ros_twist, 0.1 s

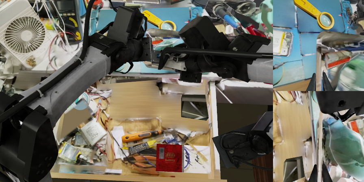R 274 -150 105, 48 30 -82, 85 -41 34, 7. L 364 -83 96, 36 -46 -81, -44 -85 29, 10. Camera -3 5 700, 37 -3 -93, -30 -95 -9

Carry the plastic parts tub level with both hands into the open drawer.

right_twist: {linear: {x: -0.066, y: 0.058, z: -0.018}, angular: {x: 0.00, y: 0.01, z: 0.09}}
right_gripper: {position: 0.000}
left_twist: {linear: {x: -0.068, y: 0.070, z: -0.024}, angular: {x: -0.02, y: -0.01, z: 0.09}}
left_gripper: {position: 0.000}
